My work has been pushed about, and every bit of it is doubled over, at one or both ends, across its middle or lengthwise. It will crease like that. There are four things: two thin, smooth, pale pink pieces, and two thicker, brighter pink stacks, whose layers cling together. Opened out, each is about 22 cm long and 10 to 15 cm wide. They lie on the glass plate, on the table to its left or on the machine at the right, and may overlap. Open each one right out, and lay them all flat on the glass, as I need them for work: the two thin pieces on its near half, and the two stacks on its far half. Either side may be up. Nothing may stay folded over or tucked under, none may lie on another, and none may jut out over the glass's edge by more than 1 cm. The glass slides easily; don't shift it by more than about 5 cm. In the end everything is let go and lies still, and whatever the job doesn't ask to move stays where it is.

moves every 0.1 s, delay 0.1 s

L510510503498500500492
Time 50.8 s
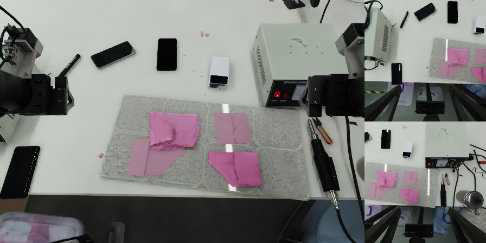C560 R572595317500587549600501499092 L436601320502590543600497501092

L521521506497500500492
L529529509496500500495
L521521509
L519516511501496501491
L520518513501495501491
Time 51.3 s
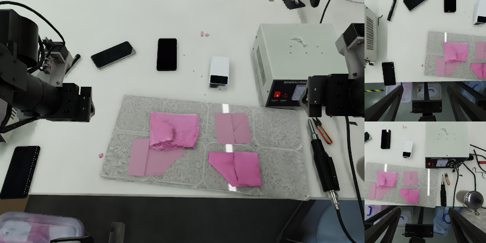C560 R572595317500587549600501499092 L445610321504593536600497498083

L527525513499497501495
L520520511499496500500
L519521513499496500491
L521524514499495500491
L528530515497497501495
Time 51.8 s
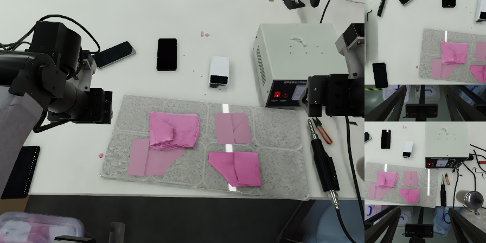C560 R572595317500587549600501499092 L455618324503594533600498499070

L522524512498497500500
L521524513498496500491
L522524513499496500491
L528530514498497501495
L522525511498497501500
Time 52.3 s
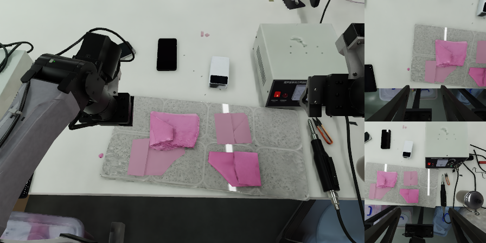C560 R572595317500587549600501499092 L464627327502596529600498499060

L521525511498497501491
L523525512498496501491
L528531512497497501495
L522526509497497501500
L522525509497497500491
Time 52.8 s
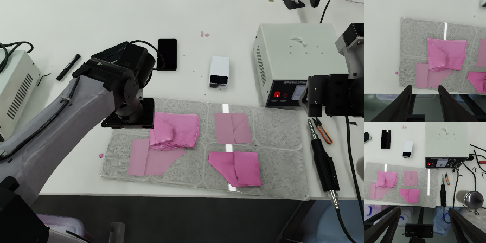C560 R572595317500587549600501499092 L476640330501597523600499499052

L523526510497497500491
L527530511497498501495
L524524510498498501500
L521517511499498500491
L519510513501498499491
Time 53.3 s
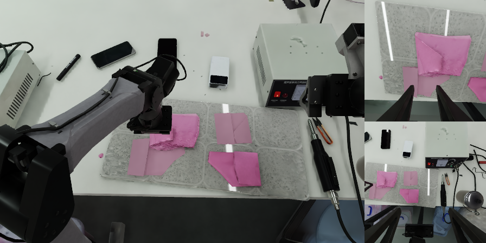C560 R572595317500587549600501499092 L485652331500599516600500500041

L518509513501498499495
L517508511
L515507509500499500500
L513505509
L512503508
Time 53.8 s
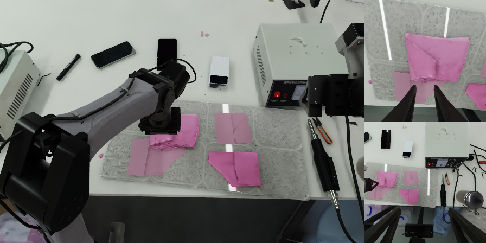C560 R572595317500587549600501499092 L490656333500599515600500500035

L510503507
L510503507500499500500
L510504507
L509503506
L507501504
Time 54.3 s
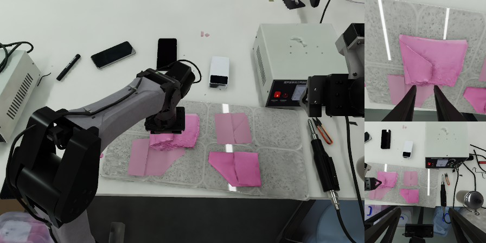C560 R572595317500587549600501499092 L493659334500599514600500501035

L505499504
L504498504
L504498504
L504498504
L503499503
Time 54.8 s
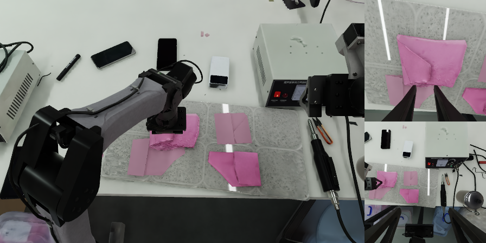C560 R572595317500587549600501499092 L494659335500599515600500501035

hold
hold
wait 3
L500506499
L500511499
L500515500
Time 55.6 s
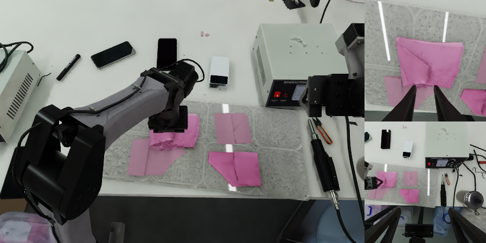C560 R572595317500587549600501499092 L495659336500599515600500501035

L500513500
L499514499499501500500
L499514497
L498517496
L498518495
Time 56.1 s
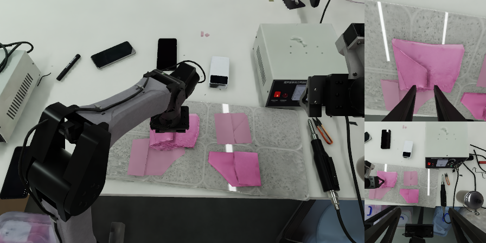C560 R572595317500587549600501499092 L496661337500599516600500501035

L498519495
L498515496
L498512496
L498510495
L497509494
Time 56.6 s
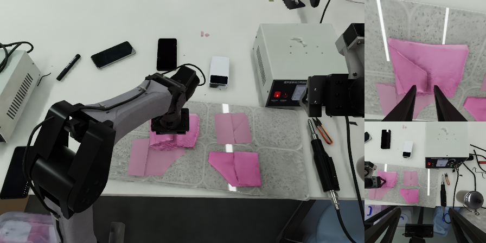C560 R572595317500587549600501499092 L496664337500599516600500501035

L497509494
L497507495
L500503498
hold
hold
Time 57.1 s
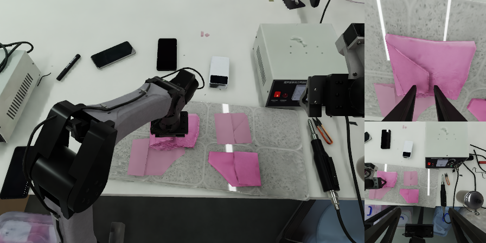C560 R572595317500587549600501499092 L495666336499599515600500501035

hold
L500500499500501500466
L500500499500501500466
L500499499500501500487
L500499499500501500493
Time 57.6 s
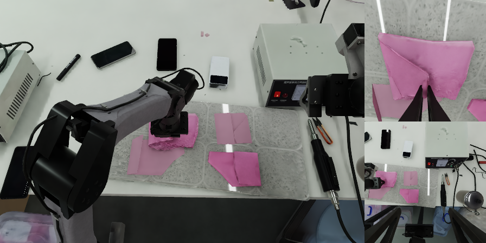C560 R572595317500587549600501499092 L495667336500599515600500501008

L500499499500501500493
L500499499500501500493
hold
hold
hold
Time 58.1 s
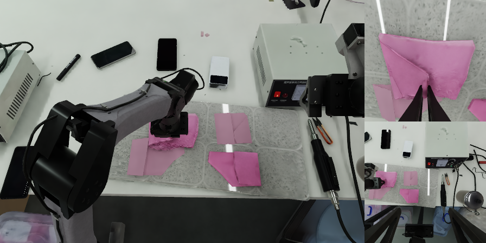C560 R572595317500587549600501499092 L495667336499599515600500500009

hold
L497488503501500492493
L493477506502500484493
L491466509503501477493
L489457514505500473493
L490451520507502471493
L491451522507503470493
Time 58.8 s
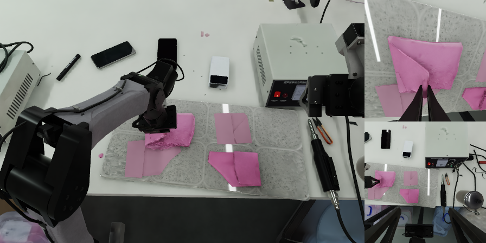C560 R572595317500587549600501499092 L490660338516598514599483502009

L485455523506504470493
L480456526506505471493
L474462523507505478493
L471470518506505485493
L479483508503505491493
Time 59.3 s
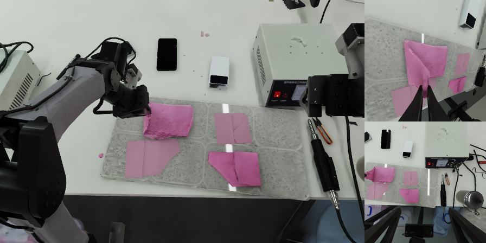C560 R572595317500587549600501499092 L479650346542589518590457503009

L477495504501504494493
L473504505500503495493
L472506506500502495493
L471513506499501496493
L473516505499501496493
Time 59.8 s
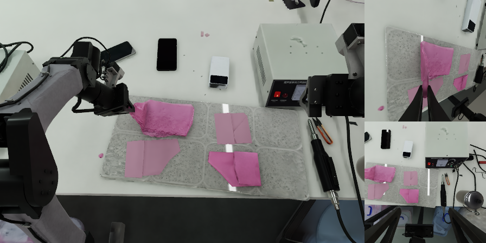C560 R572595317500587549600501499092 L466651348546587519588453500009

L482513505500501496493
L485516504499500496493
L489516504500500496493
L490519504500500496493
L493515504500500496493
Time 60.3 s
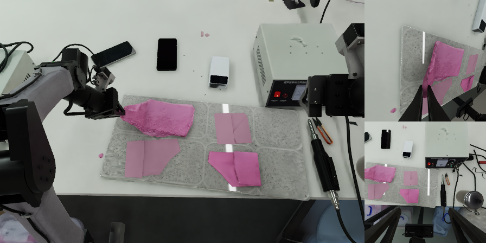C560 R572595317500587549600501499092 L458657349546587517588453501009

L495514505500500496493
L497512505500500496493
L497513505500499496493
L497514504500499496493
L497514503500499496493
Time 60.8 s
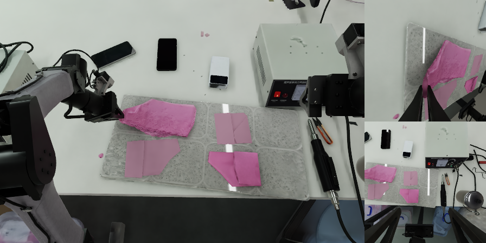C560 R572595317500587549600501499092 L457661349547587516588453501009

L496514503499499497493
L496515503499499497493
L496514502
L496512502
L496511501
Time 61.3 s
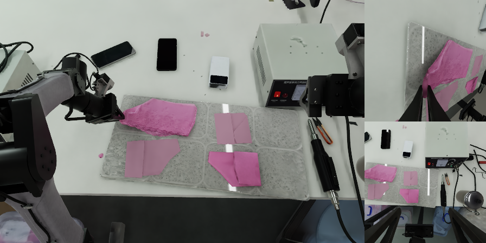C560 R572595317500587549600501499092 L456664350548586517587451501009

L496510501
L496510501
L496509501
L496509500
L496508500
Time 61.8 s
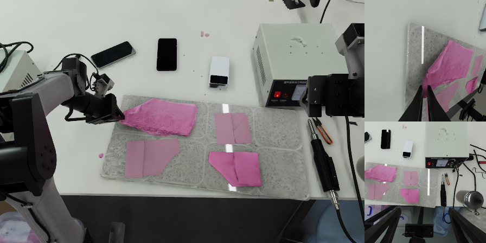C560 R572595317500587549600501499092 L456664350549585517587450501009

L496506500
L497504500
L497503500
L497503500
L497503500
L498502500
L498502500
L498501500
L498501500
L498501500
L498501500
L498501500
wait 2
L499501500500500501515
L499501500500500501515
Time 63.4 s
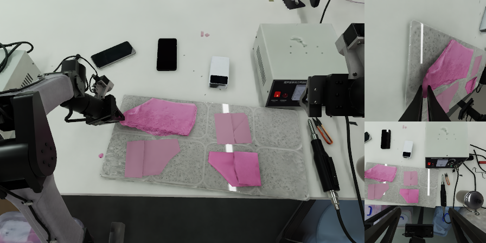C560 R572595317500587549600501499092 L456666350550585516586449502010

L500500500500500501512
L506492501501501497500
L508489502502501495500
L508489502502501495500
L508489502502501496500
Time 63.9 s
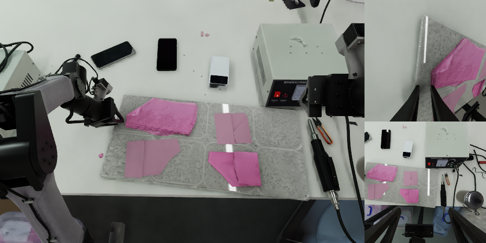C560 R572595317500587549600501499092 L453669350545588515588454504022

L508489502502501496500
L507489502502501496500
L506490502502501496500
L504491502502500497500
L503492503
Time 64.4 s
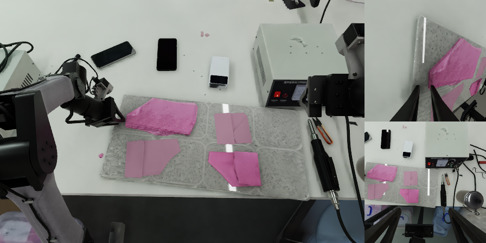C560 R572595317500587549600501499092 L455668350548587515587451504022

L501493503
L500494503
L499494502
L499496502
L499497502
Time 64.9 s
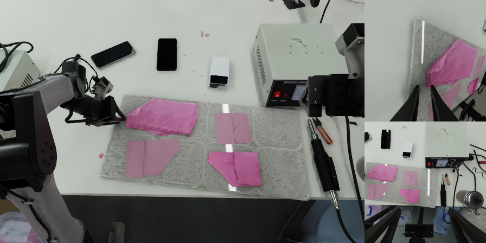C560 R572595317500587549600501499092 L455667350549585516586450503022

hold
hold
L490485500
L481469500
L490466487502499506500
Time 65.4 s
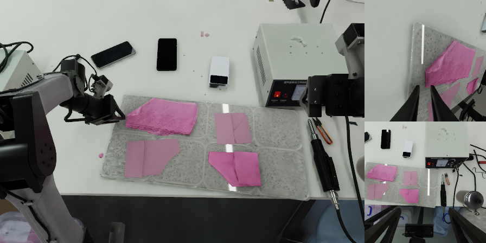C560 R572595317500587549600501499092 L454664351549585517586450503022

L504471472504499510500
L514483462503499512500
L520497460502498515500
L517508464503496518500
L507513475502495515500
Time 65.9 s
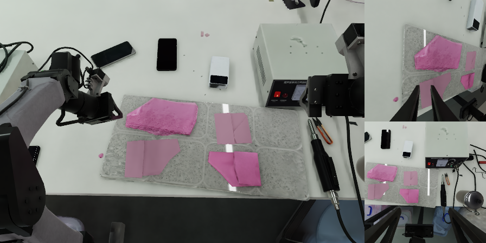C560 R572595317500587549600501499092 L458651341542588525591458498022

L505514480505494516500
L505517482508493517500
L508521474508492519507
L511519473510493520507
L507515481511491519507
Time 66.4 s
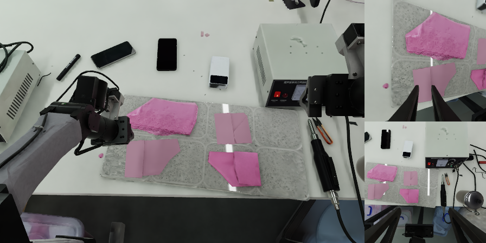C560 R572595317500587549600501499092 L466654328529591529596471496025

L502514486511490518500
L498513491510490516500
L492510498508490512500
L492509499507491510500
L493508499507491510500
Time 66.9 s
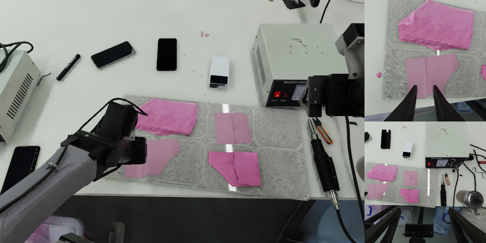C560 R572595317500587549600501499092 L472657318514591539599487496031

L496509495506493510500
L495509496506494509500
L492508498506493508500
L492508498506493508500
L493508498506494508500
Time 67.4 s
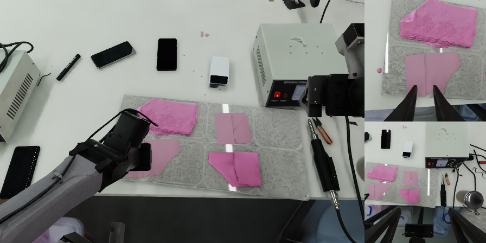C560 R572595317500587549600501499092 L474658315508590543600492498031

L494508498505495508500
L492507500505495507500
L490506503504495506500
L489506503504495506500
L489506503504495505500
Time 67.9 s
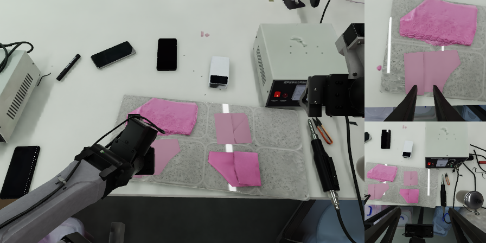C560 R572595317500587549600501499092 L475658314505589545600495499031

L490506503503496505500
L490507503503496505500
L492505503503497504500
L495503503502498503500
L497502502
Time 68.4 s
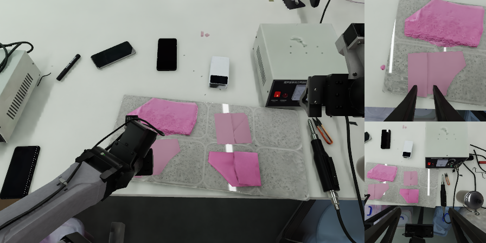C560 R572595317500587549600501499092 L473660314501589546600498502031

L499501501
L500502500
L500503499
L500503499
L500503499
